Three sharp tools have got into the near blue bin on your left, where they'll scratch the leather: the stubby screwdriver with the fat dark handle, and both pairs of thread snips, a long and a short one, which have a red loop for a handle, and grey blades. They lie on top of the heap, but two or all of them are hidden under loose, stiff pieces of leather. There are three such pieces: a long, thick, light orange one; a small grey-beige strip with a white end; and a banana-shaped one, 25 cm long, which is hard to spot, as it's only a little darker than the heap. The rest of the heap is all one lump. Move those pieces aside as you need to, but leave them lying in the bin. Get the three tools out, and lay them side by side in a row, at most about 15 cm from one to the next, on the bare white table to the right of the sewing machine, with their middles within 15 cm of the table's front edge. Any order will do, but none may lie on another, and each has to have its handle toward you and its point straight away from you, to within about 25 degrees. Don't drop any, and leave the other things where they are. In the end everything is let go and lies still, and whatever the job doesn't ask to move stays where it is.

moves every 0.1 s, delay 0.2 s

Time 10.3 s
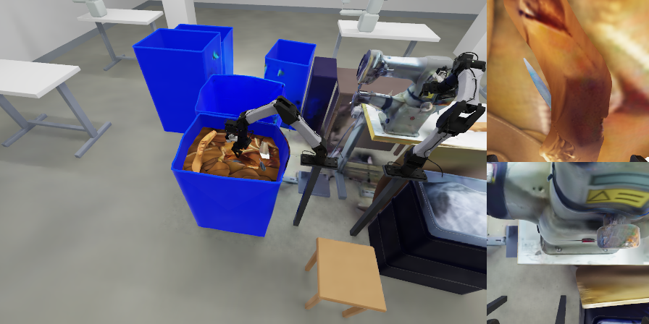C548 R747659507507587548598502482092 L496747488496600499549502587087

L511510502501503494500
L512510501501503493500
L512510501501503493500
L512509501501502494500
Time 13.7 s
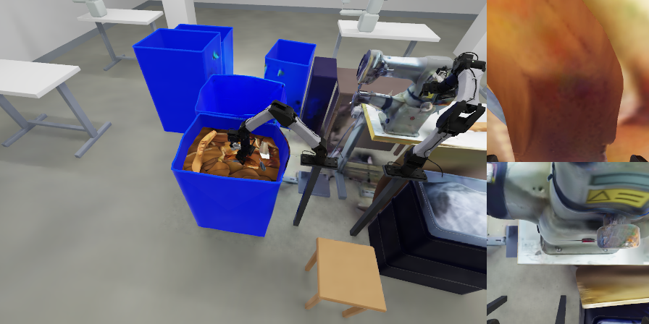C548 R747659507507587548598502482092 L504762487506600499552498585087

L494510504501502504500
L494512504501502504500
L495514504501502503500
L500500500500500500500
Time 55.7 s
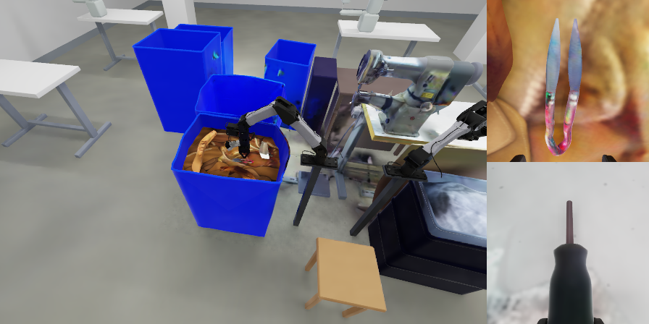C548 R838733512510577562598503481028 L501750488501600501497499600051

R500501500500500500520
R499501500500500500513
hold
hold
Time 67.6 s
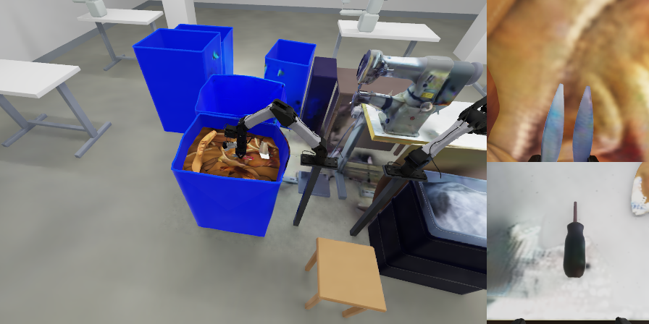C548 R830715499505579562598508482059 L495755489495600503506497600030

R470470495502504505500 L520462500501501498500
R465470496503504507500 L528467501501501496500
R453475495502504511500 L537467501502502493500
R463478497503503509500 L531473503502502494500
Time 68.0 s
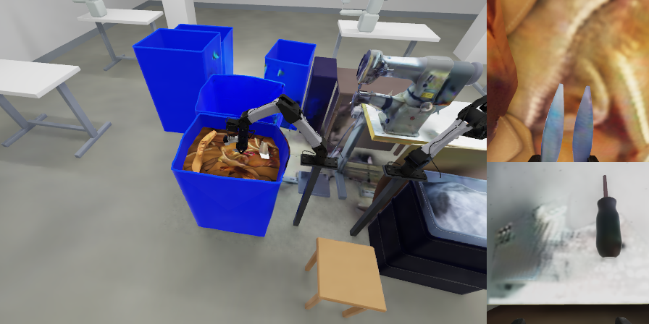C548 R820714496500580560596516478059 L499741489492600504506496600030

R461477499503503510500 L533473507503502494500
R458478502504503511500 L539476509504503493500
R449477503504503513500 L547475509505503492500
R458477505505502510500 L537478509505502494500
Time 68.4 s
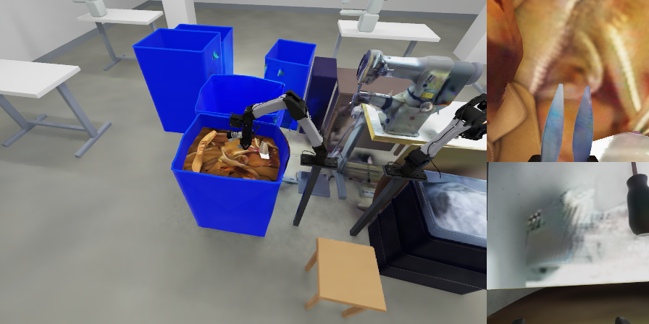C548 R812714494496580559594524475059 L505733488494600506506494600030

R458476508505502510500 L538479514506503494500
R456477508505503512500 L542481517506504493500
R448478509504503514500 L551481518507504491500
R457478508505502511500 L542484515506503492500
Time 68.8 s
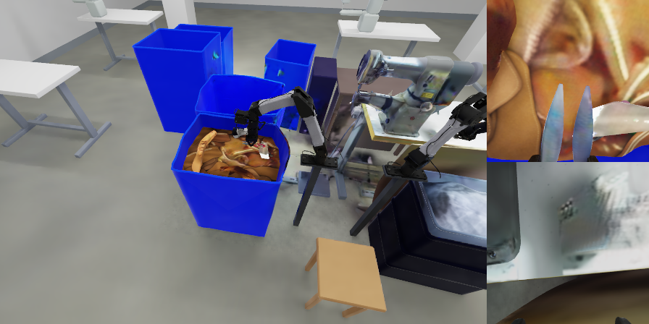C548 R801712494490579560591532472059 L514726490497599511507490599030

R457478508505502512500 L541484516507503493500
R455479508505502513500 L544486516507502492500
R447479509504502515500 L552486519508503491500
R456479508504502512500 L543488517507502492500
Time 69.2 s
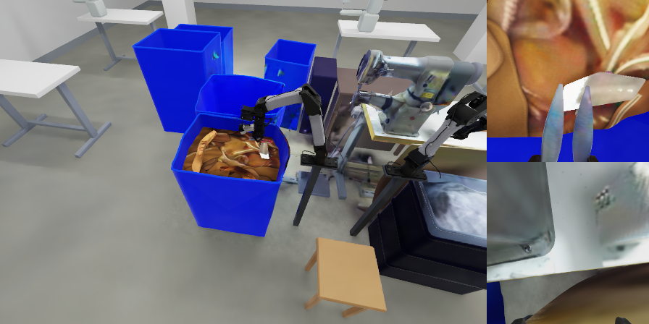C548 R790710495484578561587541471059 L524721493501599516510484598030

R456478508504502512500 L543488517507501492500
R455480508504503513500 L545490518508501491500
R447481508504502516500 L553490520509501489500
R457481507504502513500 L543491517507501490500
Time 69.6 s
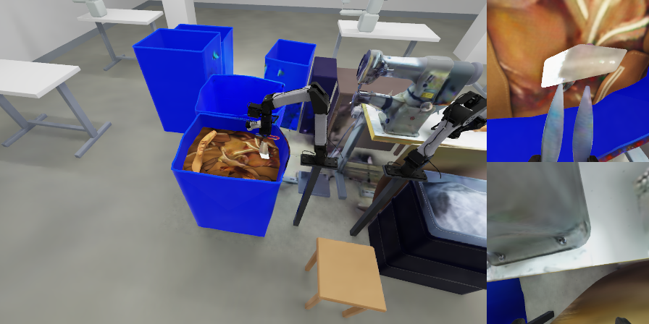C548 R777708497476575561581550470059 L537717497506597523514476596030

R458481506503502514500 L543491518508500490500
R455481507503503514500 L546492518508500489500
R447481507502502516500 L554492520509501488500
R456481505503502514500 L544492517508500490500
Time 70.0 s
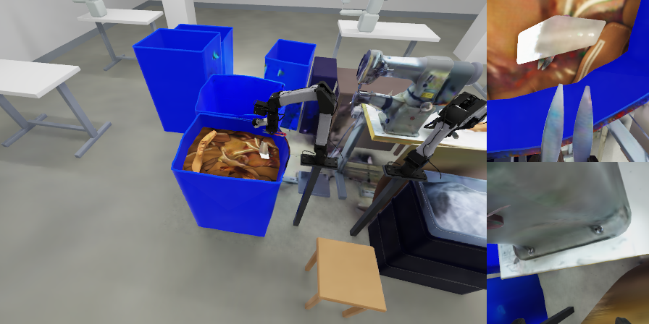C548 R768707499471573562576557469059 L546714501511595529515470594030

R458481505503502515500 L544493517508500489500
R455483504502503516500 L546495518508500488500
R447483505501502518500 L553494520509501487500
R457482504502502514500 L543494517508500489500
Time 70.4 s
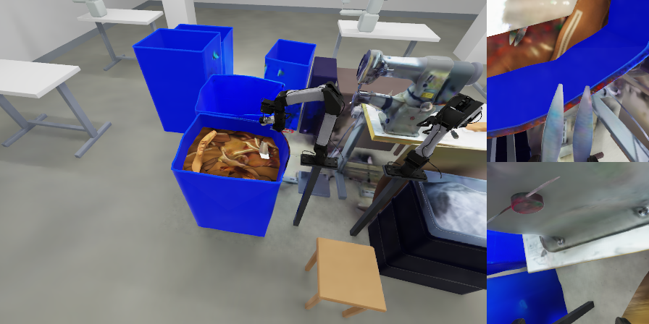C548 R757706500463570561569564468059 L557712506517592536515462591030

R459482503502502515500 L542493516508499489500
R457483502501502517500 L545495517509500487500
R450483503500501518500 L552495519510501486500
R460483503501501515500 L540495517508500489500
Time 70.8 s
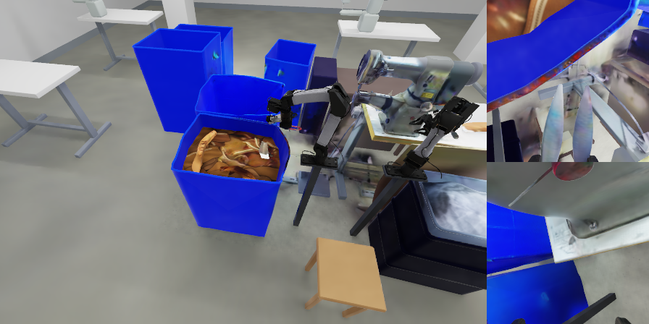C548 R745705501456566561561571467059 L569711510524588541515455588030

R461482503501501515500 L538494517509500489500
R460482503501501516500 L540494518510501488500
R453482503500500518500 L549495519510502487500
R464482502502501515500 L539494516509501489500
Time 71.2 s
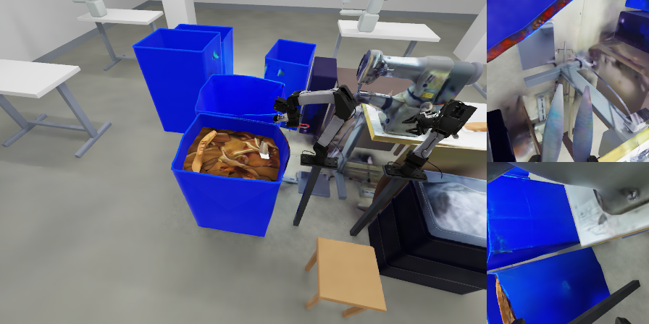C548 R733704502447562558552578464059 L580710513532583546513448584030

R466481503501501515500 L538493516509501488500
R464480503501500516500 L540493515509501487500
R457479502500498518500 L549493516509504485500
R467481501501499515500 L539493513508502487500
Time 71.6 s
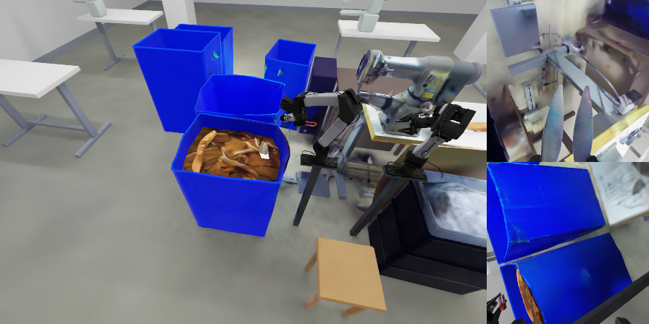C548 R723702502439557555542582462059 L592709517540576551512441580030

R469480501501499515500 L537491512508502487500
R468479502500499516500 L540491511508503486500
R461477501500497517500 L549490510509506485500
R470478501501498514500 L539491509507504486500
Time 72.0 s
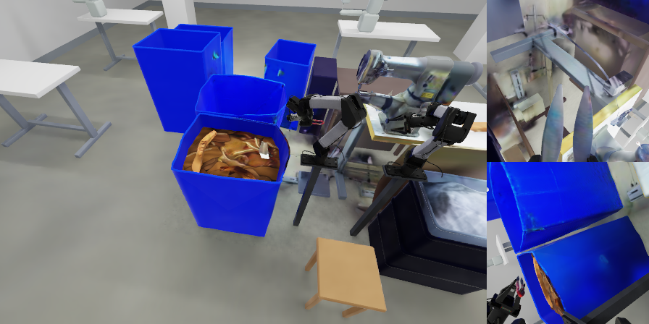C548 R713701502431551552532585459059 L604708519549569553511435575030

R471477500500497514500 L538489507507504486500
R470475500500496515500 L540487506507505485500
R464474498499494517500 L549486504508508484500
R472477498500496514500 L538487504506506486500
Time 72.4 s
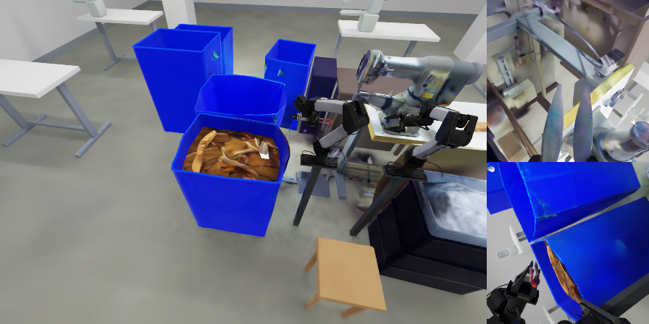C548 R704698502424545548524587456059 L616706519558561553509430571030

R473474498500495514500 L536485503506506486500
R472472498500494515500 L538482501507507486500
R466470496500492516500 L547480497508510485500
R474474496501494513500 L537482498506508487500
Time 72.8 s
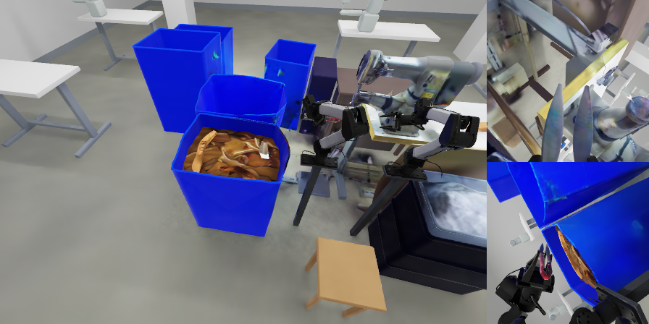C548 R694695502417537541515587453059 L629703519569551551508425565030

R475471495501493513500 L534479497506508486500
R474469495501492514500 L535476495506508485500
R469468493500490515500 L540474491507510485500
R475471493501492513500 L533476493506509487500
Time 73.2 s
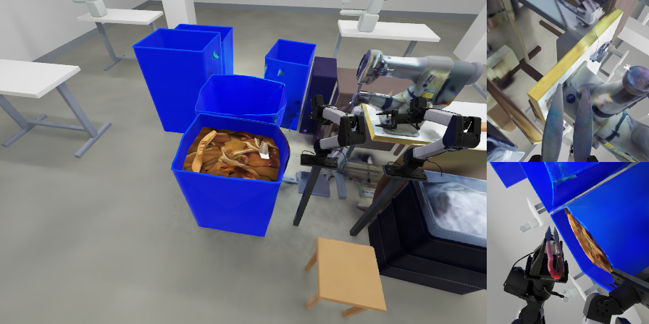C548 R686691502411529535508586450059 L640699516577542548505421561030

R479472494501492511500 L527476495505507488500
R483473494502493510500 L523479495505506489500
R483474493502493509500 L522480493505506490500
R485476493502493509500 L519481494505505491500
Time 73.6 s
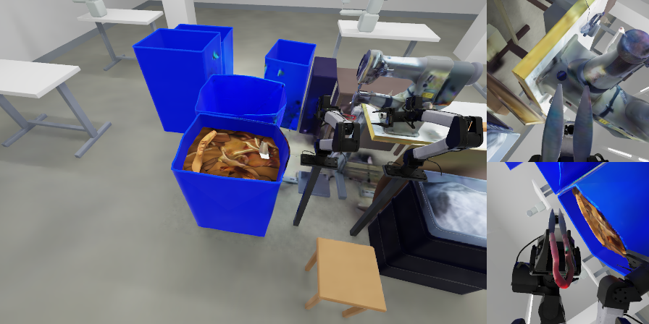C548 R681688501407523530504585447059 L647695514583533544502418557030

R487479493502494508500 L515483497504504492500
R489481493502494507500 L513486498504503493500
R490483494503494506500 L511488498504503494500
R490484494503494505500 L511489498504503495500
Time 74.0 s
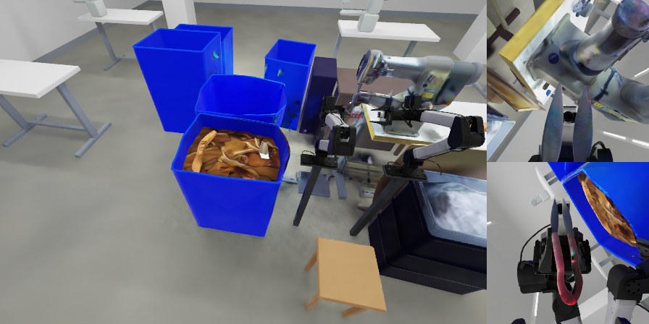C548 R677685501405518526501584446059 L651691512587527541500417555030

R490485494503494505500 L510488498504503495500
R491486493502495505500 L511489498504502496500
R493487494502495504500 L508491499504501496500
R495488494502496503500 L506493501504501497500
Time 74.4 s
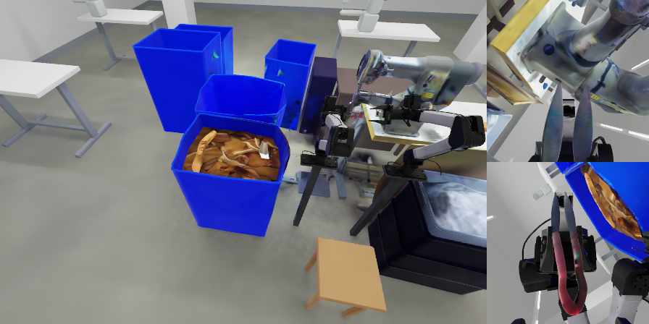C548 R675683500404515524500584446059 L654689511589524539498416554030

R496489494503496503500 L503495503503500498500
R496489495503496503500 L503495503503500498500
R496489495504496503500 L502496503
R496490494504496502500 L503496503
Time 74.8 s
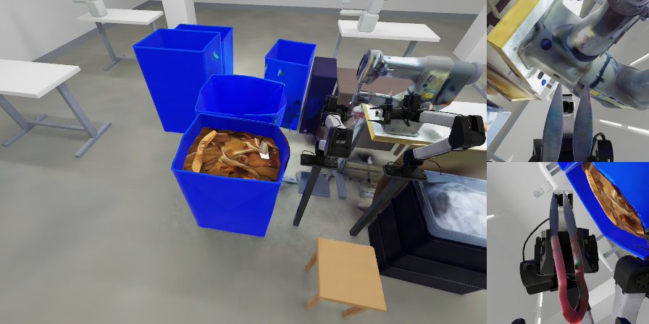C548 R675682500404514523499584445059 L655688510590522538498415553030

R497492495503497502500 L502497502
R499493497503498501500 L502498501
R500494498
R500495499
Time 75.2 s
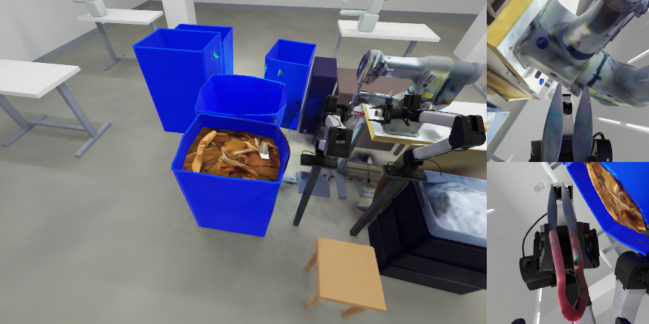C548 R674681499403512521499584446059 L655687511590520539497414551030

R500496499
R500496500
R500497500
hold
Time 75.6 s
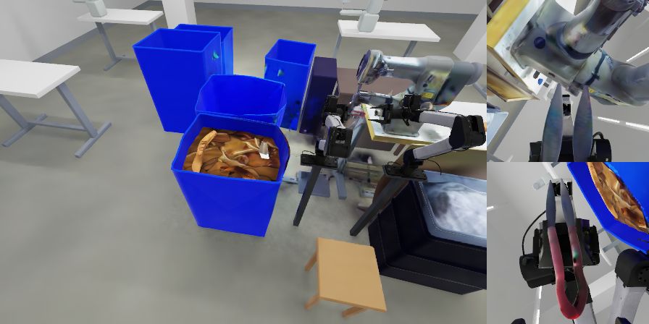C548 R674680499403512520499585447059 L655687511590519539496414551030

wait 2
R490500501
R482502502
R479503504
R483508508498505499500
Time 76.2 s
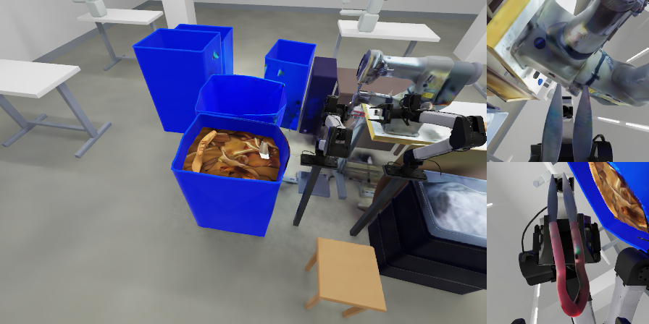C548 R669679497402510516501587450059 L655687511590519539496414551029

R487512511496507499500
R490516512495507499500
R492516512495507499500
R494515512495506498500
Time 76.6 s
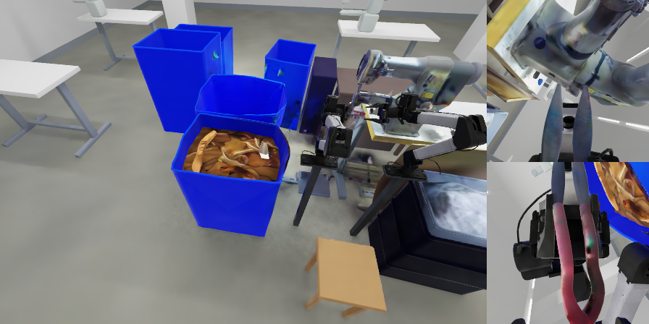C548 R664678496402509515501587451059 L655687511590519539496414551029

R494514511496506498500
R494515511496506498500
R494513511496506498500
R497513511496505498495
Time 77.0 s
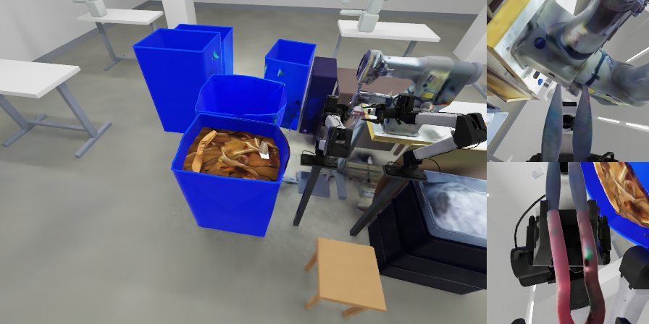C548 R661678497402510516501587451059 L655687511590519539496414551029

R500513511496505498495
R501512510496505499490
R501511510497505499490
R501511509497505499490
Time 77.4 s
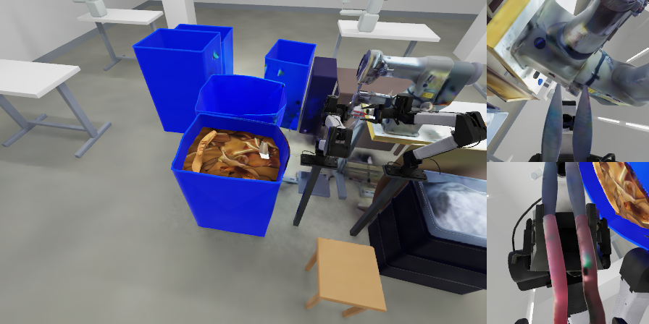C548 R661679497402510516501587450052 L655687511590519539496414551029

R502513509496505498490
R502512507496504498490
R501509505498503499490
R501505502499502499490
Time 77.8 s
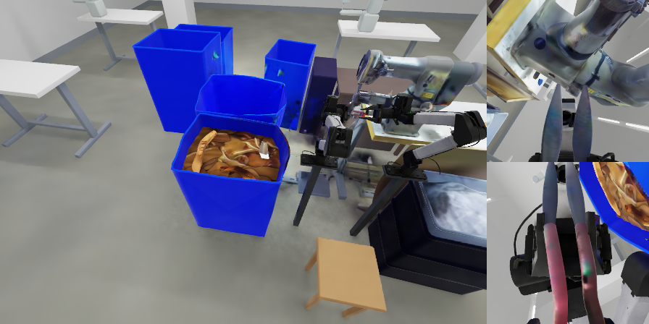C548 R661681499402511519500586449036 L655687511590519539496414551029

R501502501500501500490
R501500500500500500490
R501500500500500500495
R501500500500500500495
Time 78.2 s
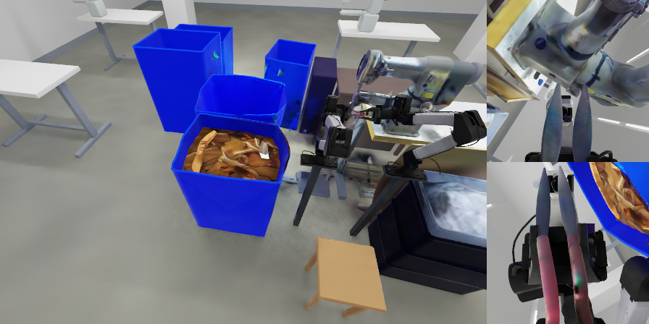C548 R661682499403512520499585448029 L655687511590520539496414551029

R500500500500500500495
R500500500500500500505
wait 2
L500499500500500500528
L500499500500500500528
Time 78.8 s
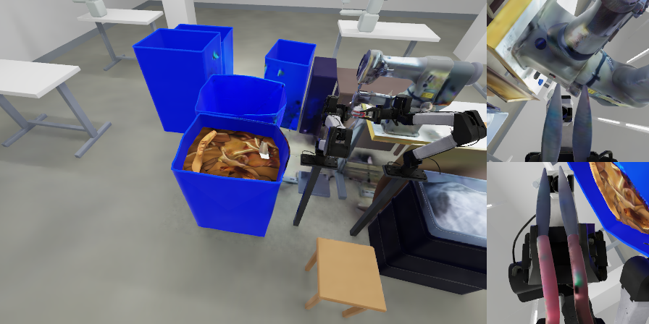C548 R661682499403512520499585448029 L655687511590520539496414551029

L500499500500500500517
hold
hold
hold
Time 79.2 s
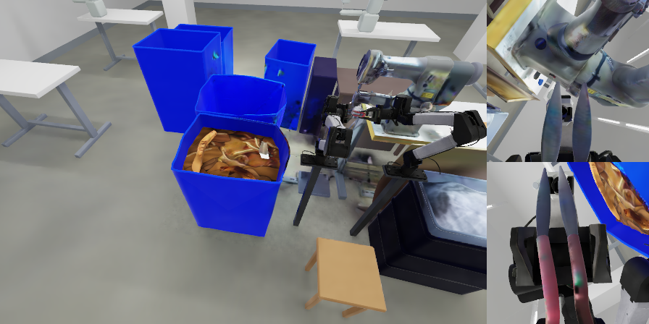C548 R661682500403512520499585448029 L655687511590520539496414551056

R514505501500501498500 L498499499
R528509503500502497500 L496498498
R540514504500503495500 L494498498
R530510495501499496500 L496497497
R524515488501498493500 L494494497
R524520486501499491500 L493492496
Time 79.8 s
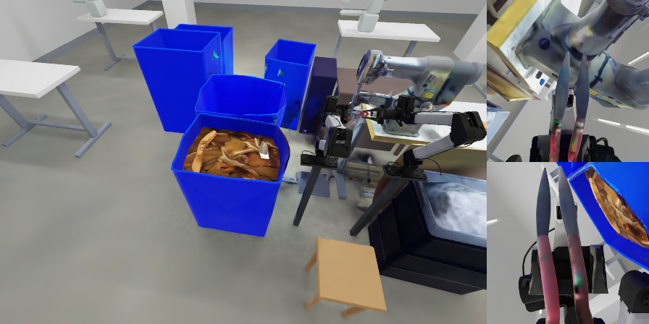C548 R672686505406516530498585447029 L654688510590521539497416554056

R529524487501501488500 L492492496
R533526488502503486500 L489499500503501504500
R533526487502503485500 L487506504503502508500
R531522488503503485500 L486510507503502511500
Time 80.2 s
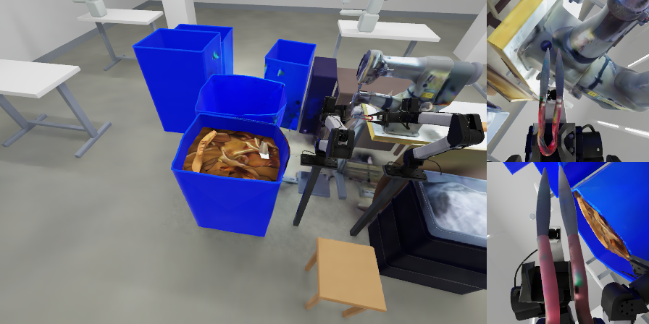C548 R681694503410527534505584446029 L652689510589522539497416554056

R533521488504503483500 L485516508502503513500
R534519488504503482500 L484519507502503514500
R533516489504502482500 L484517506503503513500
R535513488504502482500 L482515505503503513507
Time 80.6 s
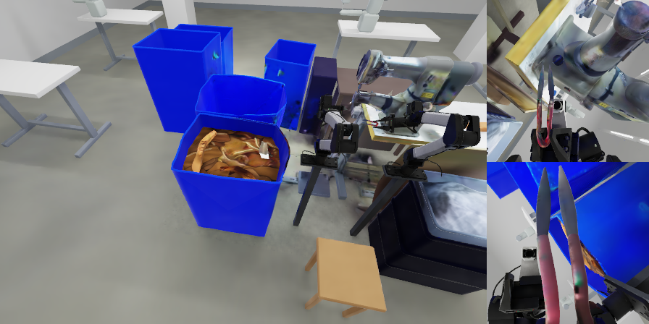C548 R693703502418540541513583445029 L647694513586533540507416554056

R537510488504501481500 L480515506503503514507
R536509488503500482500 L479513507503503514500
R536507487502498481500 L477514506503503515500
R536508485501497481500 L475515505502503515500
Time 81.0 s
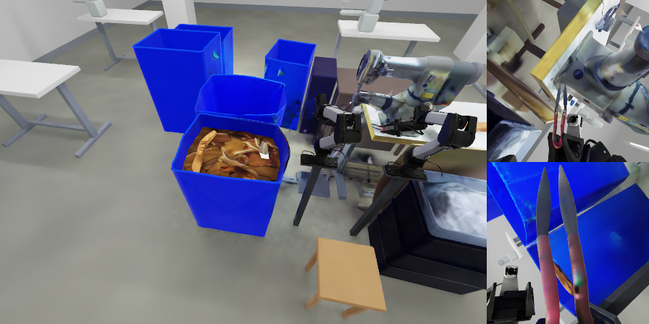C548 R706709500430553548524580446029 L642700516582543538519418554063

R537508485500497482500 L473515504502503515500
R538507483499496482500 L473514503502503515500
R538506483498495483500 L472513502501504515500
R539504483498495483500 L472512501501504515500
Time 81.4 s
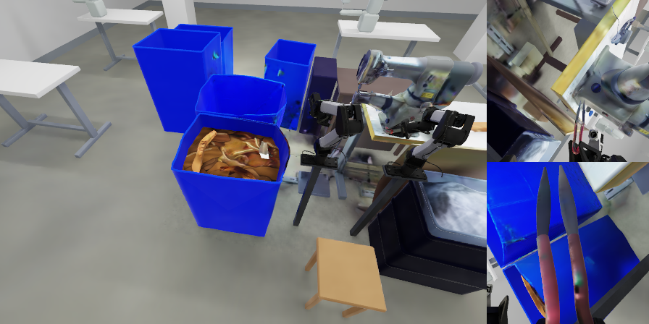C548 R721713497445566550540574446029 L634705518575555537532421552063

R526501486498494488500 L479508500500504512500
R525499485498493488500 L479508498500504511507
R529499485498493488500 L476508497499504512507
R538499484498495487500 L470509499499504513500
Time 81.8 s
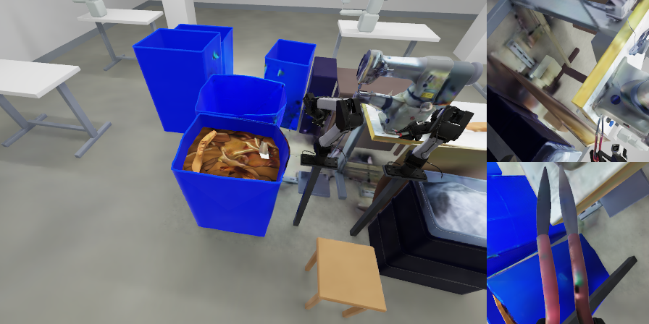C548 R731715494454574549550567446029 L628708519570562536542424550066

R527498487498494490500 L477507498498504510500
R526497487497493490500 L477506496498504510500
R529496487497492490500 L475507494497505511500
R538497486497494489500 L469507495497505512500
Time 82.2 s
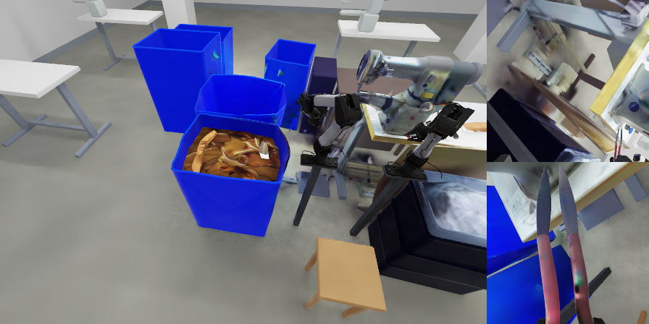C548 R742716491464580548560559446029 L621710520564569534551429548069

R528497488498494492500 L475506495497504509500
R527497489498493492500 L475506493497505509505
R530496491499492491500 L474506492496506510505
R539496491499493490500 L469506492496506511500
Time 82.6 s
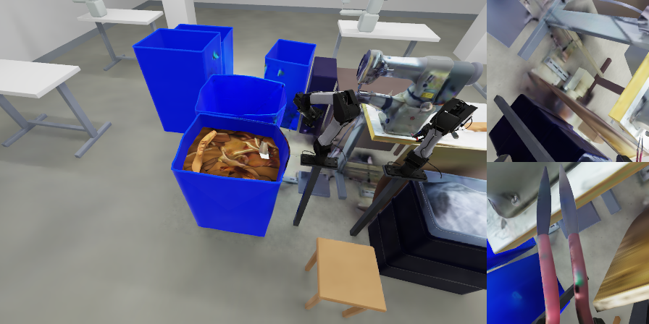C548 R755717488473585545568550446029 L612712521557576532561435546073

R530495493499493492500 L475505492496505509500
R532496495500493491500 L475505490496506508500
R535496497500492490500 L472505489495506509500
R543497497501493489500 L467506490495506510500
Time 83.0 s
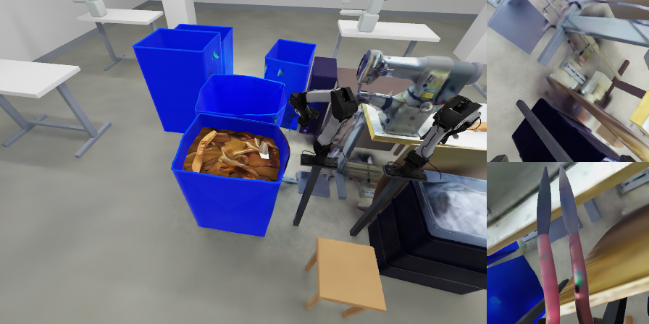C548 R766718486479588543574543448029 L603714520550581529569442543074

R535496499501494491500 L474504490495506508500
R536496501502493490500 L475505488494506508505
R538496503502493490500 L472505487494507508505
R545497504502493488500 L467506487494507509500
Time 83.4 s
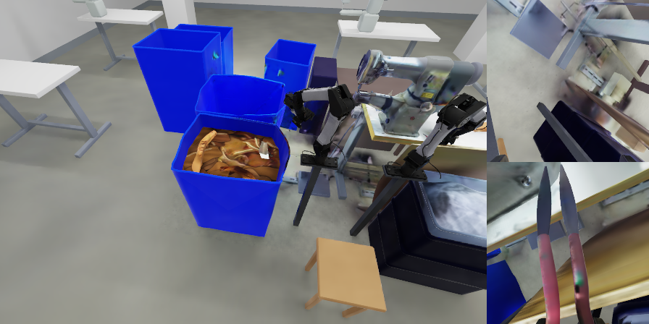C548 R776719486485589543579536451029 L596715520544586527576449540076

R536497503502494490500 L474505488494506507500
R536497506503493490500 L475505487494506506500
R539497509504493490500 L473505486493507506500
R546497512504492489500 L467505485493507507500
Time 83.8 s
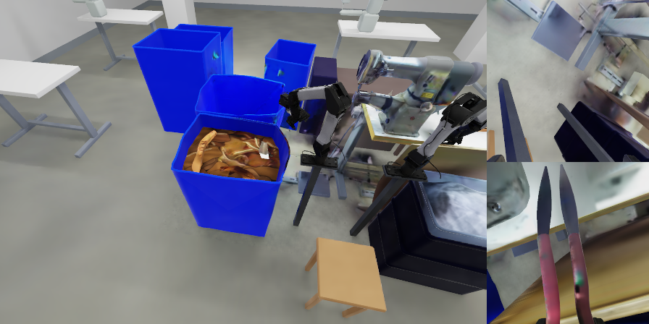C548 R788720487493590543585528456029 L585717519536590523583457536078

R536496510504494490500 L475504486493506506500
R535496515505493490500 L476505486493506506500
R535496519506492490500 L474506485493507506500
R542497524507491489500 L468507485493507506500
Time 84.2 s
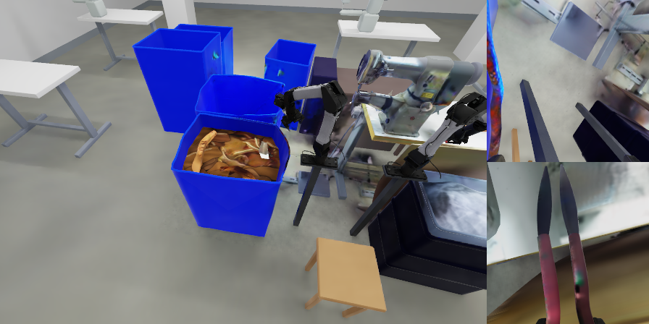C548 R798721490499589545589521460029 L578718518531593520588464532078

R533496521507492491500 L475506486493505505500
R529495527508491491500 L475506487493506505506
R528494533510490491500 L473507487494507506506
R532494540512489490500 L466508487494507506500
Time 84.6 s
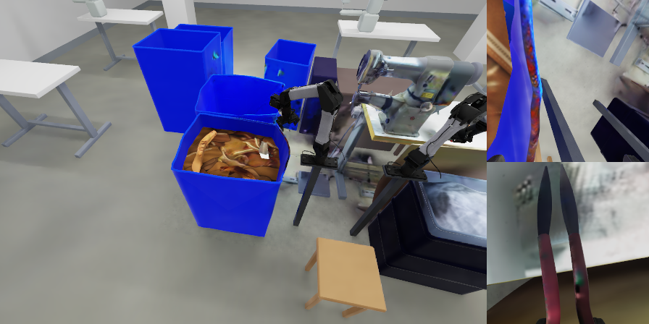C548 R810723494506587548593513466029 L568720516524596515592472528082

R523494536511490492500 L473507488494505505500
R518499539510490494500 L471508490495506506500
R516503542510490494500 L469509490495507506500
R519509548510490494500 L463511490495507507500
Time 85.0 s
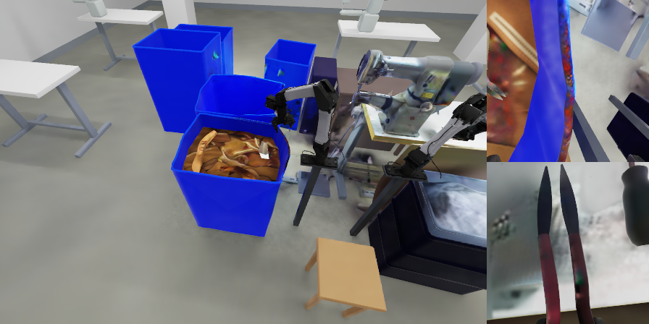C548 R817724501509584553595507471029 L562722514520597511595478524084

R513506540509491496500 L470510491495506506500
R508505528508493497500 L467512492495507507505
R504504517507495498500 L462514492495509508505
R503503513506496499500 L462514492495508507500
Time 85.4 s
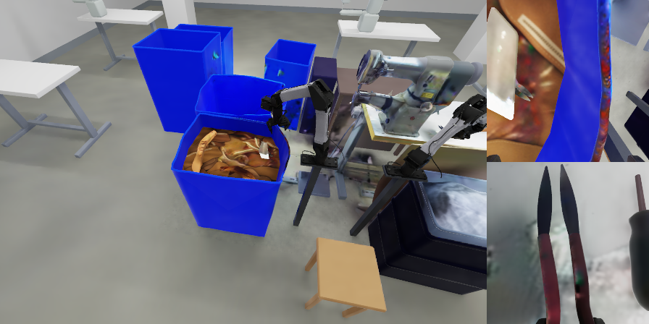C548 R821730510509582557597505477029 L553725513515599507597484518086

R499508511505496500500 L461520491495508508500
R496511509504496502500 L462525492495509508500
R495510508504496502500 L467524493495507507500
R492511507503496503500 L469530493496506506500
